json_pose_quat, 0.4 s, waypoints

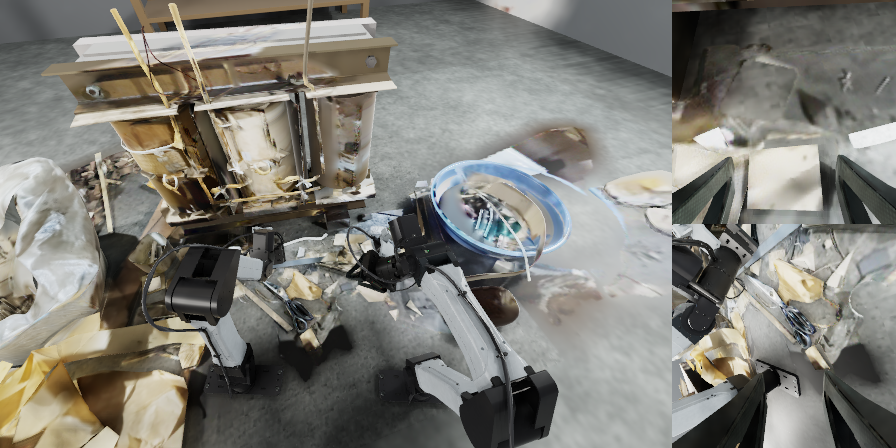R 205 -60 208, 16 68 -71, -9 -71 -70, 40. L 404 239 16, 71 17 -68, 22 -98 -1, 67. Camera -126 -25 829, 63 3 -78, 4 -100 -1
{"right": {"position": [0.205, -0.060, 0.208], "rotation": [0.374, -0.923, 0.070, -0.056], "gripper": 0.040}, "left": {"position": [0.404, 0.239, 0.016], "rotation": [0.050, -0.911, -0.099, -0.397], "gripper": 0.067}}

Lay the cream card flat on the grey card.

{"left": {"position": [0.405, 0.240, 0.016], "rotation": [0.050, -0.912, -0.101, -0.395], "gripper": 0.064}}
